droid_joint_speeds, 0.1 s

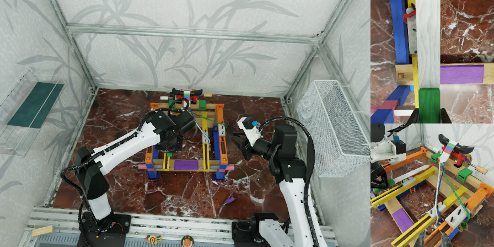R joints 3 52 55 -34 -43 -23, 265 -177 297, 59 72 -37, 77 -64 0, 16. L joints -48 101 99 -78 -12 -48, 262 61 187, 26 4 -97, 2 -100 -3, 20. Camera -155 -23 967, 57 3 -82, 6 -100 0

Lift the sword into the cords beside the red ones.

[0.00, 0.00, 0.00, 0.00, 0.00, 0.00, 0.83, -0.02, -0.01, -0.01, 0.01, -0.02, 0.00, 1.00]
